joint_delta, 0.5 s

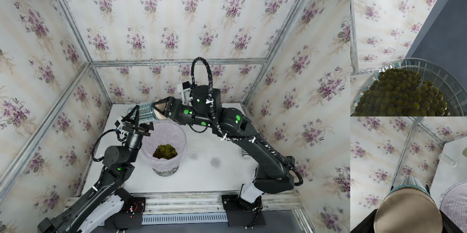R joints 58 96 127 -46 -3 60, 231 93 494, 47 85 -26, 33 -44 -84, 75. L joints -35 45 37 39 -13 -98, 251 170 461, 80 -29 52, -38 42 82, 76. Camera -127 53 878, 64 -2 -77, -2 -100 0

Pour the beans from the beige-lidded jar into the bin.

R499494481524478458484 L492510477576477536483
